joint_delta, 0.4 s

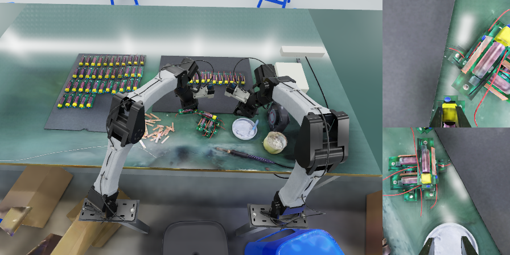R joints 10 105 81 -49 -24 -51, 389 -172 121, 21 45 -87, 91 -42 0, 29. L joints -30 137 123 -61 15 46, 433 5 78, 9 -36 -93, -98 -20 -1, 14. Camera -131 3 836, 52 2 -86, 3 -100 0

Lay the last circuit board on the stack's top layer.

R456485519457482443501 L441458490484519575493
